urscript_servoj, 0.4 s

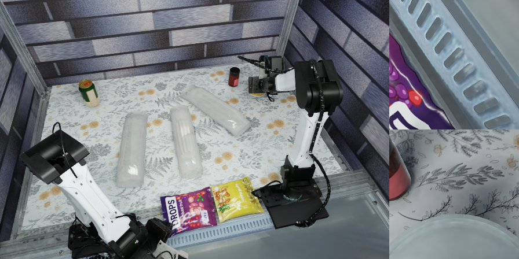R joints -7 102 55 8 0 0, 470 -359 88, 76 -9 -64, -11 -99 0, 74. L joints -142 78 27 -42 -42 -4, -51 122 33, 44 -50 -75, -49 57 -66, 50. Camera -355 103 851, 63 -14 -76, -21 -98 0
servoj([-0.1147, 1.7822, 0.9587, 0.1341, -0.0022, -0.0003]) # right
rq_move(55) # right
servoj([-2.4755, 1.3555, 0.4644, -0.7319, -0.7342, -0.0634]) # left
rq_move(119) # left

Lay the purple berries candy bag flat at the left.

servoj([-0.1162, 1.6658, 1.0562, -0.0445, -0.0054, 0.0013]) # right
rq_move(91) # right
servoj([-2.4755, 1.3555, 0.4645, -0.7335, -0.7342, -0.0635]) # left
rq_move(120) # left
